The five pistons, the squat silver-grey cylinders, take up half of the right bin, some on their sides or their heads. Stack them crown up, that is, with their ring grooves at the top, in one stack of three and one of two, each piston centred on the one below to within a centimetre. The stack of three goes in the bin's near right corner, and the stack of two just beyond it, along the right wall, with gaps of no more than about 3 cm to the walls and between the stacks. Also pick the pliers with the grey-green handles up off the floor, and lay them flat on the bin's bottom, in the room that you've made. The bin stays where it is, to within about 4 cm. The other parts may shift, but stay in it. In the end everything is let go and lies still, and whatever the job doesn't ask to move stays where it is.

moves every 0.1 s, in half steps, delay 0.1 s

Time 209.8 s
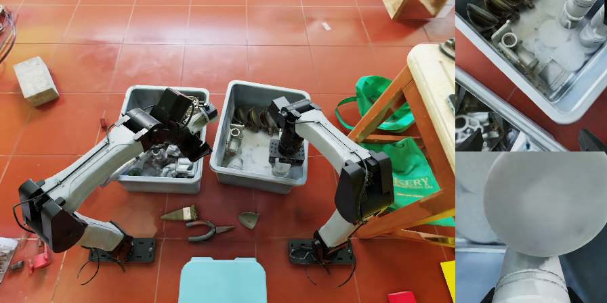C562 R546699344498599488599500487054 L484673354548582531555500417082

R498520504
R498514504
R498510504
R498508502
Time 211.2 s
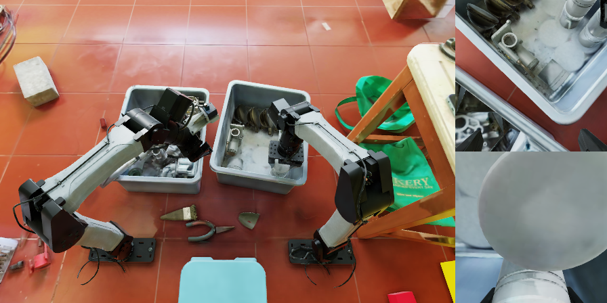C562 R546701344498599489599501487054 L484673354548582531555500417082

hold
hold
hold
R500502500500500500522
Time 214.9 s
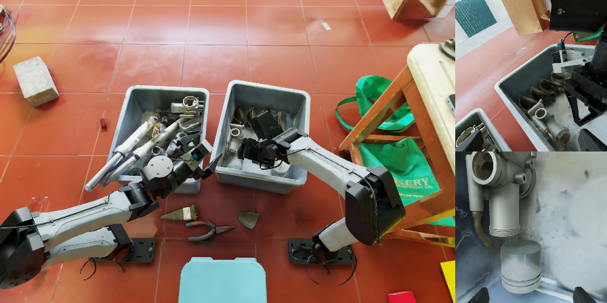C562 R519701354465589529591540486071 L490667349564511576567540437082

R487490509507502505500 L496492500506498497500
R487490509507502505500 L496494500
R487490509505502506500 L496492500
R487492509505500506500 L496492500
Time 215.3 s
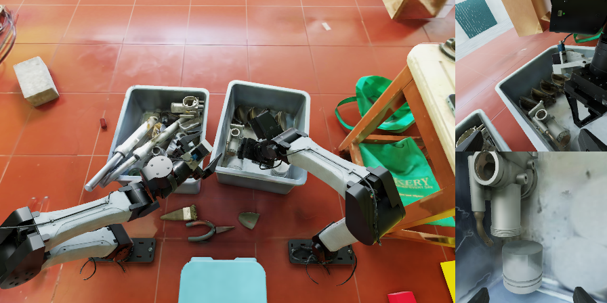C562 R519701354465589529591540486071 L490667349564511576567540438082

R489492509505500506500 L496494500
R489492509505502506500 L496494500
R489492509504502504500 L496494500
R489492509506502503500 L496494500
R489492509506502503500 L496494500
R489492509505502506500 L496494500
R489492509505500506500 L496494500
R489492509505500506500 L496494500
R489492509506502503500 L498494500
R489492509506502503500 L500494500
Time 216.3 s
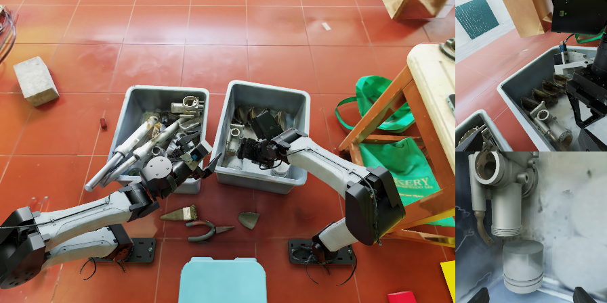C562 R518701354465589528591540486071 L489667349564509577568541439082

R491492509504502504500 L500496500
R489492509505502506500
R489492509505502506500
R489492509505502506500
R489492509506502503500
R489492509506502503500
R489492509504502504500
R485498509501498508500
R483504512497496510500
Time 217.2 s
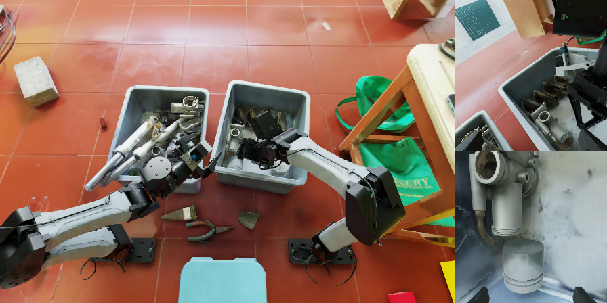C562 R518701354465589528591540486071 L489666349564508577568541439082

R475522512499496508500
R469538515501498506500
R463554517
R463560515
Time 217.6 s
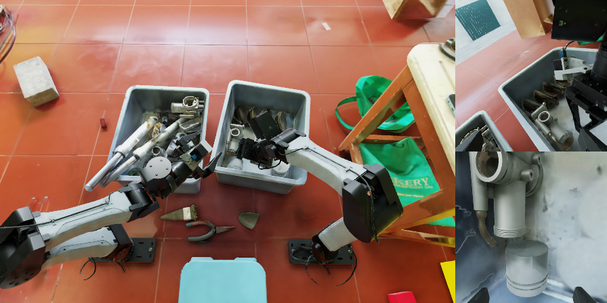C562 R517704354462589527590542487071 L489666349564508577568541439082

R461556515
R463546517
R467538517504502504500
R473526516504502504500
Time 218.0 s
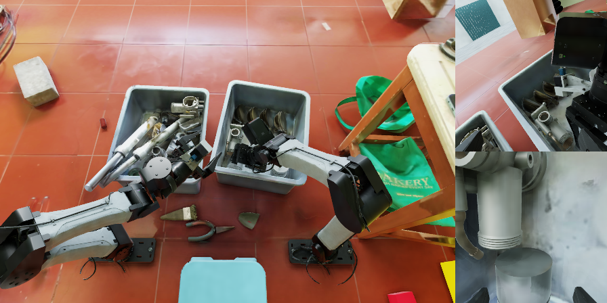C562 R512712354462589525590542488071 L489666349564509577568541439082

R477524516
R481524514
R483528512
R483530508
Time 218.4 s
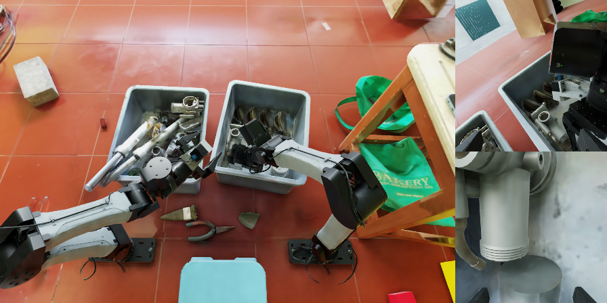C562 R511714355461588526589543488071 L489666349564509577568541439082

R483530510
R483530510
R487524509
R491520509
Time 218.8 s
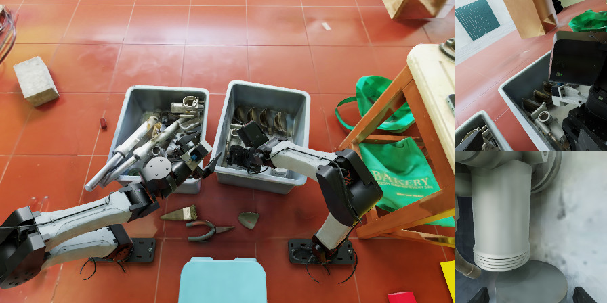C562 R509717355460588525589543488071 L489666349564509577568541439082

R491516509
R493514509
R493516507
R495516507
